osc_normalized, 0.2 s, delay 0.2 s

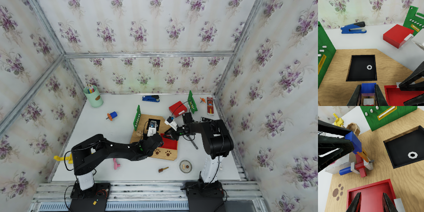R 314 -108 62, 6 86 -50, 87 -30 -40, 30. L 318 -32 112, 91 -15 -38, -16 -99 0, 19. Camera -127 -60 887, 64 -1 -77, -1 -100 0

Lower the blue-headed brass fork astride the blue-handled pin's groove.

[0.000, 0.000, 0.000, 0.000, 0.000, 0.000, 0.33, -0.009, -0.003, -0.027, 0.004, 0.010, 0.001, 1.00]
